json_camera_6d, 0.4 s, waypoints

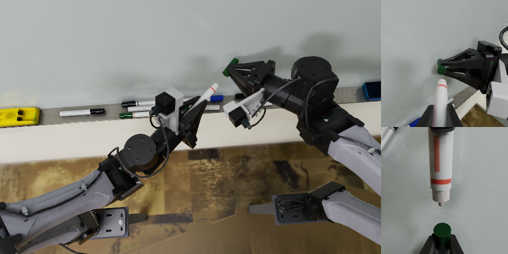R 99 -129 631, -78 -46 43, -22 -45 -87, 17. L 21 -54 610, 66 -72 23, 73 53 -44, 16. Camera 811, -1 -29 -96
{"right": {"position": [0.099, -0.129, 0.631], "rotation": [-0.591, 0.767, -0.251, -0.216, -0.450, -0.867], "gripper": 0.017}, "left": {"position": [0.021, -0.054, 0.610], "rotation": [-0.199, -0.457, -0.867, 0.726, 0.525, -0.444], "gripper": 0.016}}

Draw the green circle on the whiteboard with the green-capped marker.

{"right": {"position": [0.077, -0.097, 0.625], "rotation": [-0.589, 0.766, -0.258, -0.216, -0.456, -0.863], "gripper": 0.000}, "left": {"position": [0.020, -0.054, 0.610], "rotation": [-0.200, -0.455, -0.868, 0.728, 0.524, -0.443], "gripper": 0.000}}
